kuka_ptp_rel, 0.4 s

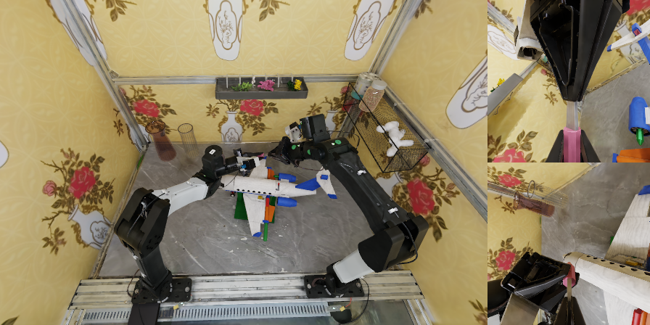R joints 19 90 94 -48 -29 43, 367 -94 321, 44 67 -60, 0 -67 -74, 4. L joints -31 105 66 39 39 46, 387 -53 291, 34 -94 2, -63 -25 -73, 14. Camera -109 17 849, 64 -1 -77, -2 -100 0

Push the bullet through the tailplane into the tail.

R: PTP_REL {A1 0.15, A2 0.22, A3 -0.32, A4 0.17, A5 -0.13, A6 0.28}
R: GRIP(0.0)
L: PTP_REL {A1 -0.15, A2 0.01, A3 0.27, A4 -0.25, A5 -0.13, A6 0.00}
L: GRIP(29.7)
